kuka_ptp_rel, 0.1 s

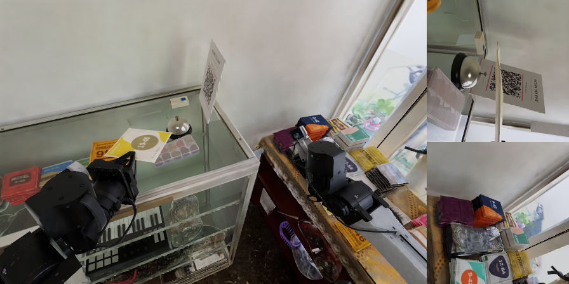R joints 28 69 77 -30 45 -27, 356 -256 380, 91 -31 -28, -5 -75 66, 58. L joints -35 54 92 -48 -25 -97, 239 233 494, 98 -15 -15, 15 2 99, 3. Camera -70 59 862, 69 -2 -73, -3 -100 0

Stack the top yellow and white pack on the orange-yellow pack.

R: PTP_REL {A1 -1.55, A2 1.08, A3 0.23, A4 -0.38, A5 -0.29, A6 2.02}
R: GRIP(58.7)
L: PTP_REL {A1 0.69, A2 0.45, A3 0.61, A4 -0.62, A5 -0.42, A6 -0.30}
L: GRIP(0.0)
